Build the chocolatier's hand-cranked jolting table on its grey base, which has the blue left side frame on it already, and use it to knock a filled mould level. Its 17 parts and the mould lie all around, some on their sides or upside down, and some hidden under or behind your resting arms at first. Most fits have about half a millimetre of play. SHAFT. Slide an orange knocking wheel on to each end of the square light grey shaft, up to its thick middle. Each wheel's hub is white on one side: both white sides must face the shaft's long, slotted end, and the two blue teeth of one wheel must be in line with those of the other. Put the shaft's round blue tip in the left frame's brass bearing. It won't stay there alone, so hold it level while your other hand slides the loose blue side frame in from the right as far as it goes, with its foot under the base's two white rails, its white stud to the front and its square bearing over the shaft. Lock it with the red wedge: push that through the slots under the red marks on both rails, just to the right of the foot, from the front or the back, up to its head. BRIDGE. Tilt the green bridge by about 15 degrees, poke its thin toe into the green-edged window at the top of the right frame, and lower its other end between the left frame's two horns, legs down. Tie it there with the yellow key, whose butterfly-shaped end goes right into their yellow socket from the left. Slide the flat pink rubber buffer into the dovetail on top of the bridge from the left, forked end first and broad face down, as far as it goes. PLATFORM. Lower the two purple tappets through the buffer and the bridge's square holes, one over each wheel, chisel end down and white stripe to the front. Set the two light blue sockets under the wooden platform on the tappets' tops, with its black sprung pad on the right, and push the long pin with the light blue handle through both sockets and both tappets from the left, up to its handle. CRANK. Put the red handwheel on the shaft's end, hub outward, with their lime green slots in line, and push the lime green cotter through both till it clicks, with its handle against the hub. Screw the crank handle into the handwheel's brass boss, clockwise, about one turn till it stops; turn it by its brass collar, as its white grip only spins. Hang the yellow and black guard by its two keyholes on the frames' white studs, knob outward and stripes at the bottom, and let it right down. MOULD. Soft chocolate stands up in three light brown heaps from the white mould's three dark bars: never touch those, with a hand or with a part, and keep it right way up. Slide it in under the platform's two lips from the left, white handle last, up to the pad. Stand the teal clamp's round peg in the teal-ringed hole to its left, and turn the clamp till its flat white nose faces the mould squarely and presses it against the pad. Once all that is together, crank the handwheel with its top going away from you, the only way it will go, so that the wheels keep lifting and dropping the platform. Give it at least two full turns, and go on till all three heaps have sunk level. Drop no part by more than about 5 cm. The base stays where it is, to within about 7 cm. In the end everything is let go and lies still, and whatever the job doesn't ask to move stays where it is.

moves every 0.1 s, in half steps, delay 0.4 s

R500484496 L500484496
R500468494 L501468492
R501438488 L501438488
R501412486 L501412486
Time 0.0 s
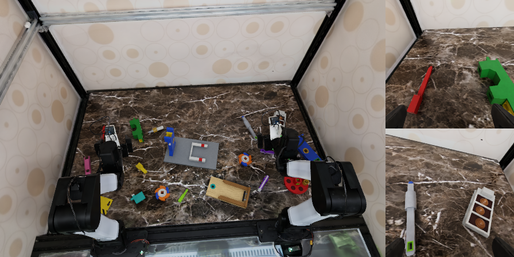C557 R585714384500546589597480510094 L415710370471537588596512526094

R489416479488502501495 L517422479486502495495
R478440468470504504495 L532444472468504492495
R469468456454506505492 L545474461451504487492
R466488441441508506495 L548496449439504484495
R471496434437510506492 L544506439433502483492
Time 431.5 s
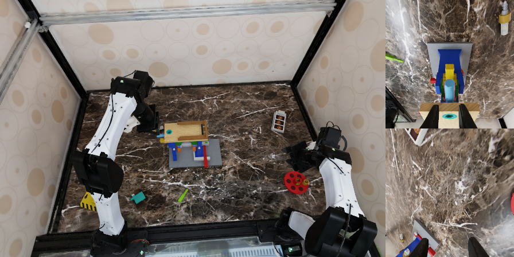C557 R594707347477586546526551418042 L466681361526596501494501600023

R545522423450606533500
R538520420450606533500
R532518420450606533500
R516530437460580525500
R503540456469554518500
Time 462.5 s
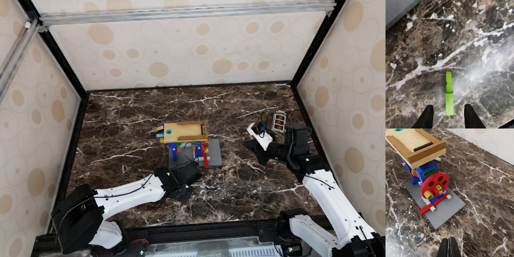C557 R547686351433553551561501579000 L490720316514597522584500446035

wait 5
L506520506485498511500
L511540513472496524500
L513534513475496520500
L506516506483498511500
L494494494492500503500
L496490496
L500502500
L504516504
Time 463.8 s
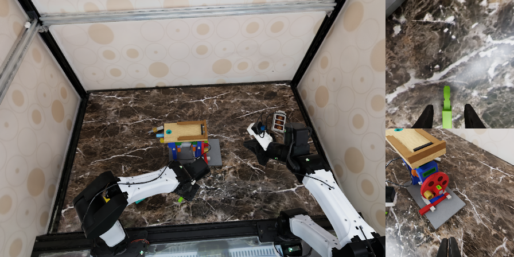C557 R547686351433553551561501579000 L492727319504599513585504447035

L504524504
L502530504
L500528502
L498524502
L498518500
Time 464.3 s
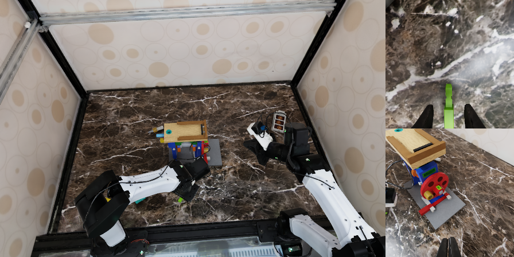C557 R547685351433553552561501579000 L492727319503599512585504447035

L498514500
L496512498
L494512498
L494512498
L494512498
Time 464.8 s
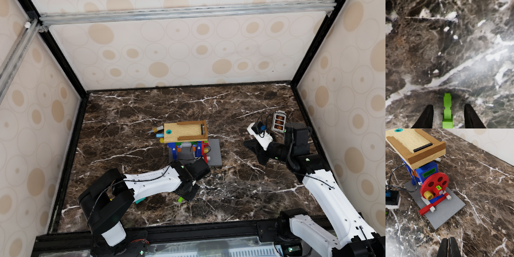C557 R547685351433553552561501579000 L492730319503599513585504447035

L496508498498500500464
L500502498500500500464
L500500500500500500484
L500498500500500500493
L500498500500500500493
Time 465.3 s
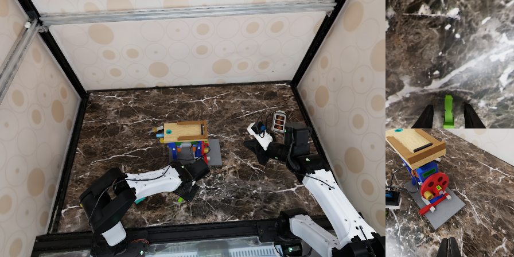C557 R547685351433553552561501579000 L492731319503599511585504447012

L500498500500500500493
L500490500
L500482500
L502466500
L502452502
L504438502
L504428502
L502442500
L498460498
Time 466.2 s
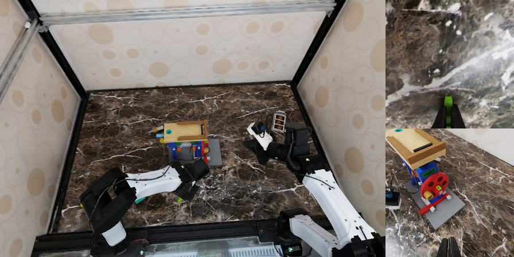C557 R547685351433553552561501579000 L491730319502599510585504447007

L496476498
L498480498
L502480500
L502480502
L504480502
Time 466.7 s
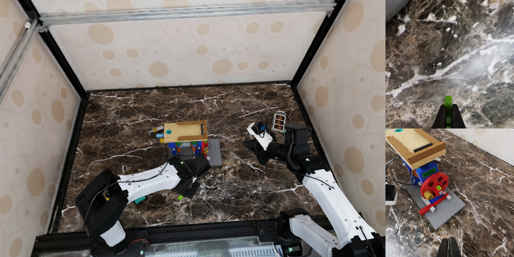C557 R547685351433553552561501579000 L492724319502599510585504447007

L506484504
L504490502
hold
hold
hold
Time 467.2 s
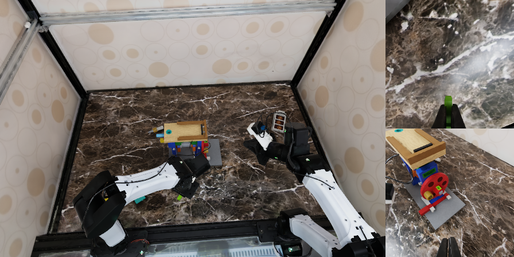C557 R547685351433553552561500579000 L492721319503599511585503447007

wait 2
L516486507502502496494
R500500500 L529470516505506492494
L546446525507510488494
L554434528507514486494
L554432524507518488494
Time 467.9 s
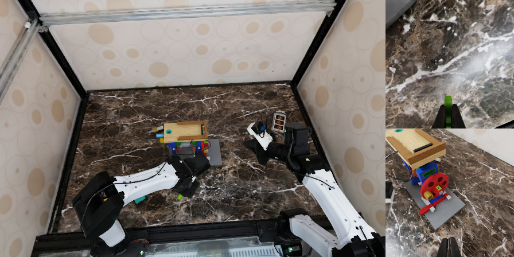C557 R547685351433553552561500579000 L492721319503599511585503447007

L549436519507518492494
R489524489501496486500 L543436521506518494494
R476548476500492472500 L540434527506516496494
R469580454504488446500 L527432538508510499494
R476608440505488426500 L515432549508504503494
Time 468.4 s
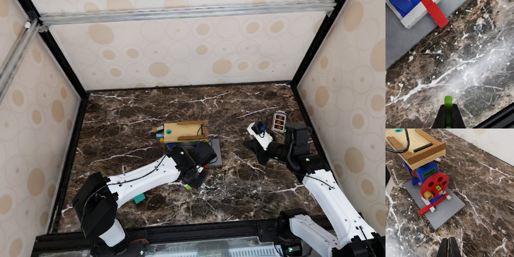C557 R547685351433553551561500579000 L503703327517597519581498441007

R498616436510490418514 L495454550505498508494
R522608445516494417506 L479476549503492512494
R541590457524494419500 L476504530499494514494
R545576459530492422500 L483518515497496512494
R551562459542486419507 L493520510499498510494
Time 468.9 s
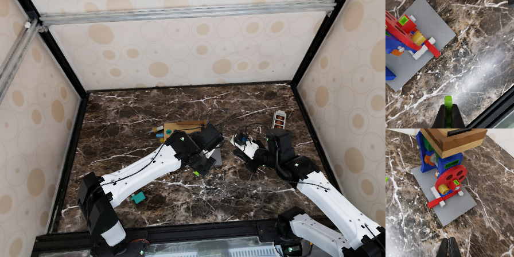C557 R536694341440567545545482587002 L510686334524594526578497437007

R555552460552482415507 L499520510499498508494
R536532472566476422508 L501518510502498506494
R517516489575472431505 L503518512
R475502510573472459509 L501514510
R438492526569472483506 L503508508
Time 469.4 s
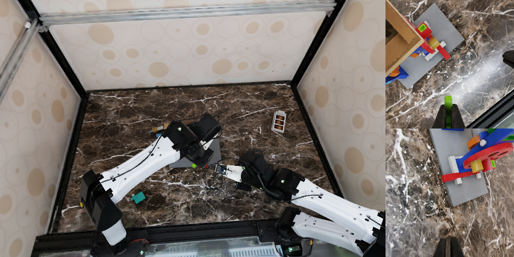C557 R535705328465576555511445583009 L506685337520595525580500439007

R416478530564474502508 L504504506
R404464523561474514505 L504502504
R409452512559476520500 L504500502
R419444506556478524500
R440442502552484524500
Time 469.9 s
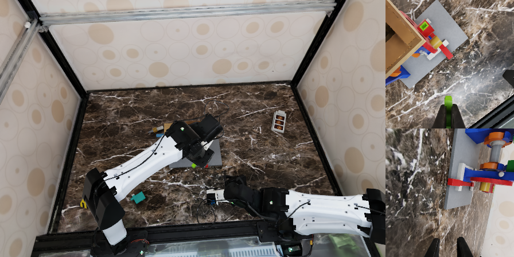C557 R527708327464560572481420557020 L506687338517595526580502440007

R454440499548488523500
R470440494546492523500
R482440493545494521500
R497440490543498521500
R507438488541500523500
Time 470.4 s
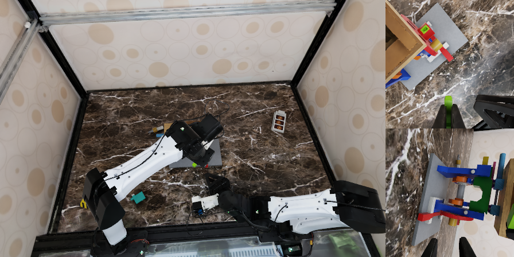C557 R510701326445532577482405527023 L507686338518595527580502440007

R512442495537502521500
R516448505531504518500
R509458519521506516500
R502472526513506511500
R502488522508506505500
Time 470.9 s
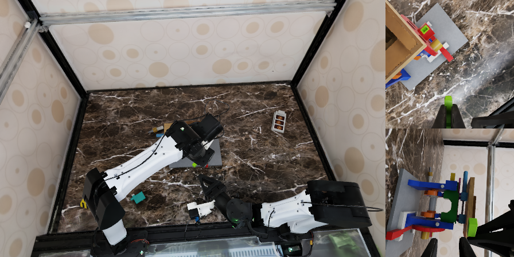C557 R506693322437507577492400503023 L507686338518595527580502440007

R501494516504504502500
R503496508
R505500508
R505504508
R505504508
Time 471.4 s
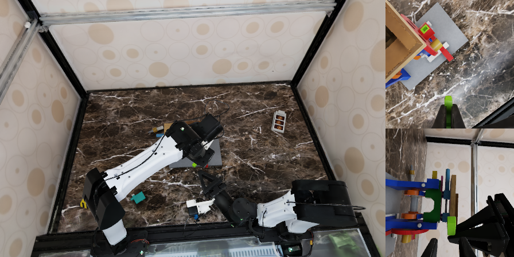C557 R505687324438496578499400494023 L507687338518595527580502440007

R506504506
R504504502
R504504500
R502506500
R502506500
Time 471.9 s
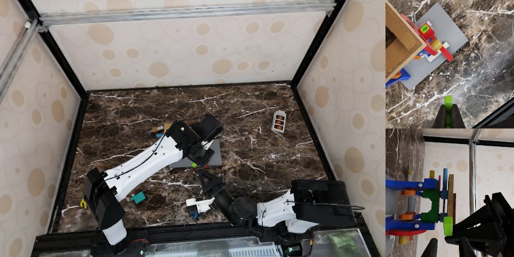C557 R505687325439495579499400494023 L507687338518595527580502440007

R502506500
R502504500
R502504500
R502504500
hold
hold
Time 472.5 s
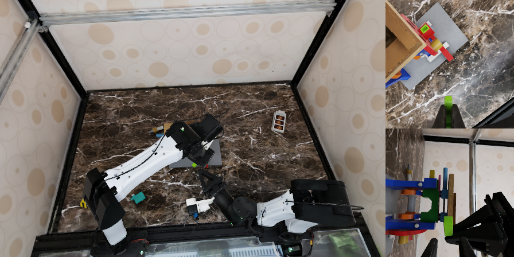C557 R506687325439496579499400493023 L507687338518595527580502440007

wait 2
R495498512
R489496519498498500500
R487496517
R479496515
R475494510
R475494514
R477496510
R477496508
R477498508
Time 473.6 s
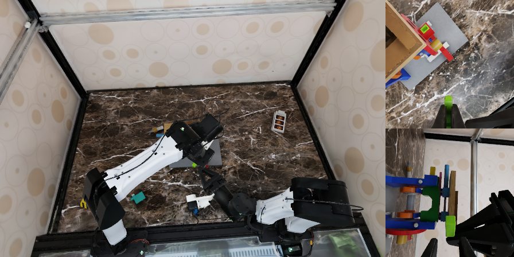C557 R505687329439496579498400493023 L507687338518595527580502440007

R479496509
R481496509
R483496507
R486496505
R488496503
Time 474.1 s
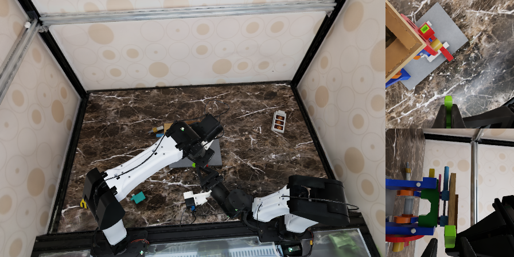C557 R503687331439496579497400493023 L507687338518595527580502440007

R488496501
R488496501
R490496501
R490496501
R492496499498500502477
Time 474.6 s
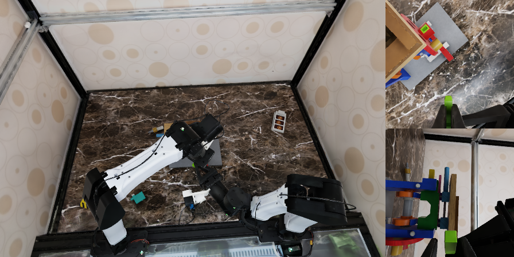C557 R502687332438496579497400493023 L507687338518595527580502440007

R496500500498500500477
R498500500500500500489
R498500500500500500490
R498498500500500502490
hold
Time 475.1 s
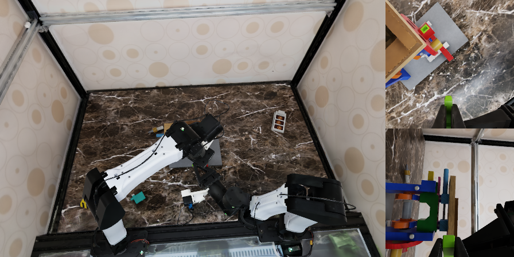C557 R501687332438497579498400494011 L507687338517595527580502440007

hold
hold
hold
L500500500500502500514
L500500502500500500514
L502500500500502500512
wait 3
L500492500
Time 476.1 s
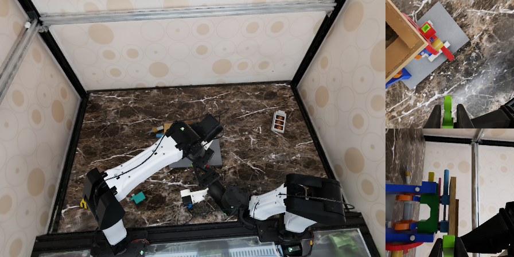C557 R500687332438497578498400495011 L506687338517595527580503440020

L498484498
L493460489
L489434483
L489442485
L489464487
L489490487
L491492491
L496490494
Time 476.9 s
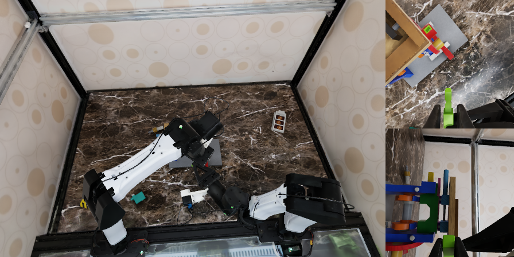C557 R500687332438496578499400495011 L506680338518594527580502440020

L496490496
L498488498
L500490500
L500490500
L500494500
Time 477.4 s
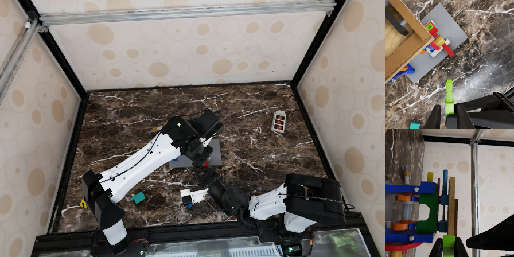C557 R500687332438496578499400494011 L505680336516595526580503440020

L500496498
L500494500
L500496500
L500496500
L500496500
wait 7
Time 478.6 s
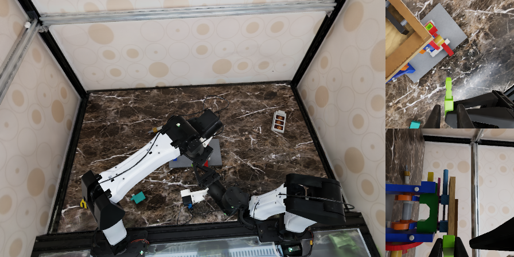C557 R501687332438496578499400494011 L505679336517595526580502440020

R492504499494492496490 L487496511498502494500
R482506499487482491490 L475492520499504488500
R476514494471470486490 L443480544502512472500
R473526490457458481490 L415472562507520460500
R480542475442452476490 L397464567521530451500
R491562461430450469490 L401456563534538446500
R516588475419460460490 L401478545541538453500
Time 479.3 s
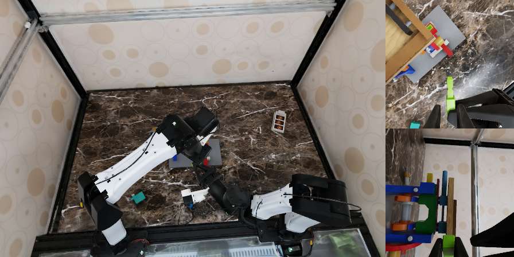C557 R501685333435499576498400497011 L501677338522594526579498439020

R536606495409470454490 L399498537543532459500
R556616532413488452490 L395528517540524467500
R565618549417498456490 L391540506542516471500
R571606551422504464490 L392544490548510475500
R573594547426506471490 L393544480556508478500
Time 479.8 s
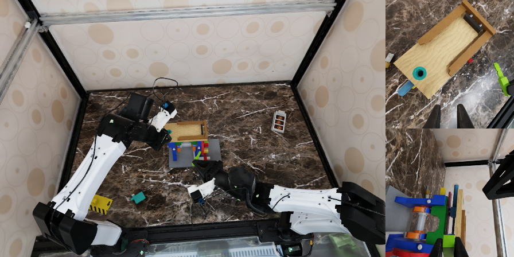C557 R502687334423528557486405528011 L472672349548580537574487434020

R587574544421512482490 L421530480553508484500
R601560545416518490490 L449520484549510489500
R614548536412522502490 L484502497537514493500
R617540522409524512490 L502496502524514496500
R566512509411514540490 L508494507516512495500
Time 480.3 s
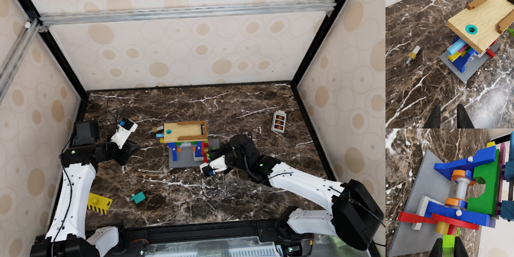C557 R518702352437563545475429566011 L444684344554563556577491437020

R510486505413508564490 L508500505510508495500
R440454500420492587490 L506504502506506494500
R398430499425482599490 L504506500502506494500
R390418492431474597490 L502506500
R399414489435472592490 L500506502
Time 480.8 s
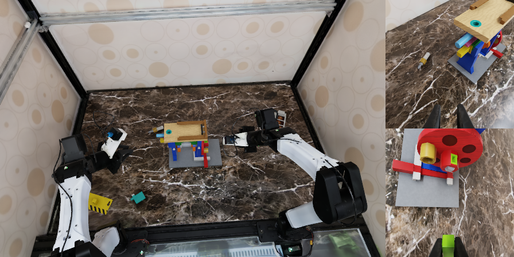C557 R541707367437573528499463593011 L442683344557554563574500433020

R415434484451476567490 L500506502
R427454481465480546490 L500506500
R439474482476486526490
R447488486481492517490
R459502487481494509490
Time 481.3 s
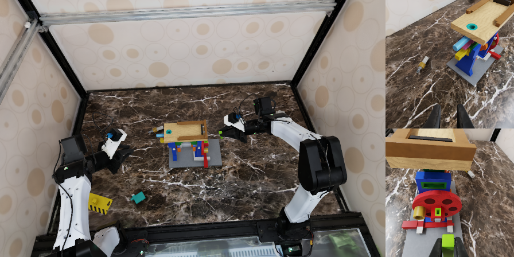C557 R522696370407536500499497600011 L443683344560551562572500431020

R469512488481496507490
R480514493482496505490
R489518491482496503490
R493518491482496501490
R495518490482496501490
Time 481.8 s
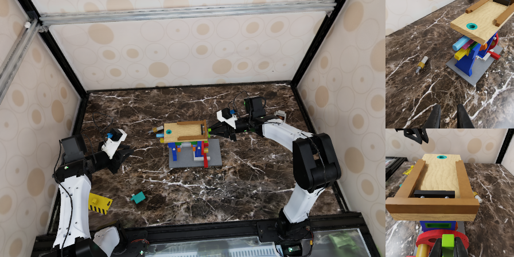C557 R514692369404528497496498600011 L443683344560551562572499431020

R495518488484496501490
R495518488484496501490
R495516488486496501490
R497512490490496501490
R501506492494496500490
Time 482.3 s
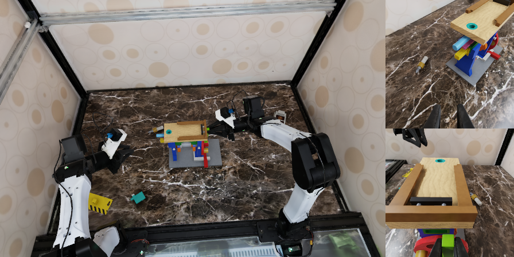C557 R513692369404527497497500600011 L443683344560551562572499431020

R500502496
hold
hold
R500496502
R500494504
